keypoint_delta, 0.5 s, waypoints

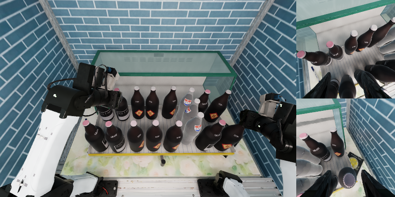R 440 446 288, 26 58 77, 95 -1 -32, 59. L -140 415 361, 23 72 66, 94 0 -33, 60. Camera 798, 1 76 65, 100 -1 0

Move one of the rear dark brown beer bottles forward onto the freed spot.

R511488637468503495483503513 L500500500496500501504500498
